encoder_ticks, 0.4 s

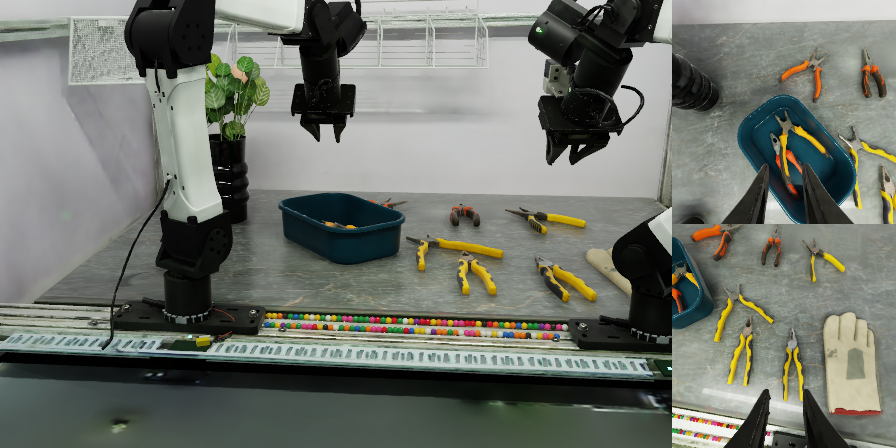R joints 52 45 55 -70 25 36, 167 -209 206, 61 10 -79, 16 -99 0, 29. L joints -32 84 75 -47 -19 -25, 345 150 202, 62 -1 -79, -2 -100 0, 31. Camera -854 29 394, 96 8 -28, 9 -100 0
2643,2563,2678,1255,2332,2457,29,1685,2999,2906,1512,1833,1766,31

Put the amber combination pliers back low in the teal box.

2644,2564,2678,1255,2332,2457,30,1684,3000,2902,1510,1835,1768,31
